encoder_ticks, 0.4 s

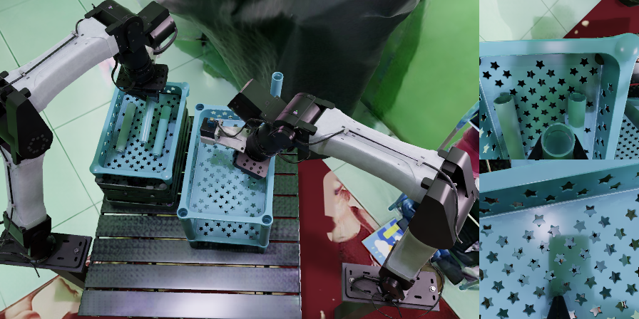R joints 60 97 88 -57 -9 -19, 180 -37 191, 7 44 -90, 99 -16 0, 0. L joints -33 116 115 -85 -1 -32, 337 181 178, 8 -3 -100, -3 -100 3, 21. Camera -223 -80 950, 48 4 -88, 10 -99 1
2733,3151,3051,1403,1950,1834,0,1669,3365,3360,1083,2040,1686,21

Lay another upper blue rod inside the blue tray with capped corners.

2733,3167,3033,1362,1957,1832,0,1675,3416,3356,1060,2059,1676,0
